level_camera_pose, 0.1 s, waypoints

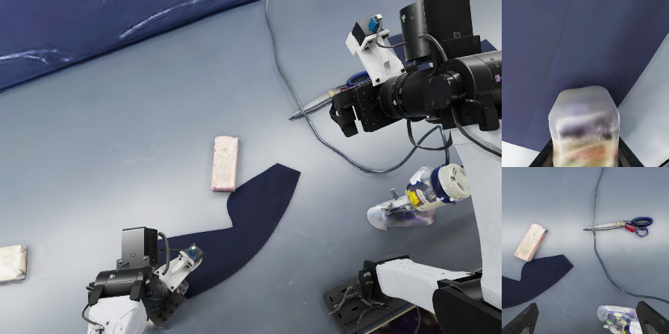R 180 484 317, -22 86 46, 91 1 41, 95. L -179 767 30, 0 100 0, 74 0 -67, 51. Camera 801, 0 92 39, 100 0 0
R545621329478586546591501541095 L455692258500600500574500433051

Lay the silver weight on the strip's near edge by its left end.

L455694257500600499574499433079
